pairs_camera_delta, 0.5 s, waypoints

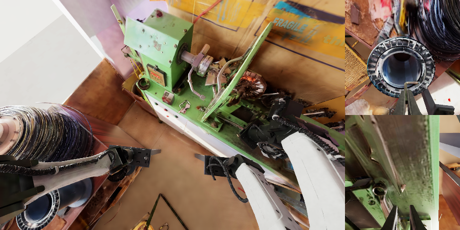R 315 88 502, 6 20 98, -74 66 -9, 17. L -513 317 348, -12 28 95, -7 -96 27, 4. Camera 666, -5 -29 -96

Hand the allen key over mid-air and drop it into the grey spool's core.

R: position x=+1 y=+0 z=+0 rotation rx=-0.2 ry=+0.4 rz=+0.0 grip=-1 | L: position x=+0 y=+24 z=+27 rotation rx=-0.8 ry=-0.8 rz=-4.8 grip=-4
